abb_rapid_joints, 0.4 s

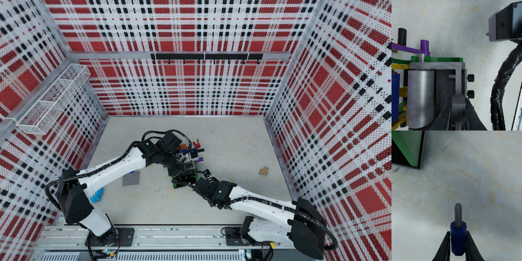R joints 58 66 39 -52 28 29, 172 -175 79, 48 -11 -87, 37 -88 31, 17. L joints -47 95 82 -49 13 26, 247 -20 169, 13 -49 -86, -97 -24 -1, 14. Camera -124 -71 879, 65 0 -76, 0 -100 0
T_ROB_R: MoveAbsJ [58.3,66.4,39.3,-52.5,27.8,29.2], vmax, fine, tool0;
T_ROB_R: g_MoveTo 17.1;
T_ROB_L: MoveAbsJ [-47.1,94.6,82.0,-49.3,13.1,25.5], vmax, fine, tool0;
T_ROB_L: g_MoveTo 14.0;

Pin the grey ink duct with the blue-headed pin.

T_ROB_R: MoveAbsJ [52.3,61.0,35.2,-39.3,28.5,-3.6], vmax, fine, tool0;
T_ROB_R: g_MoveTo 0.0;
T_ROB_L: g_MoveTo 0.0;
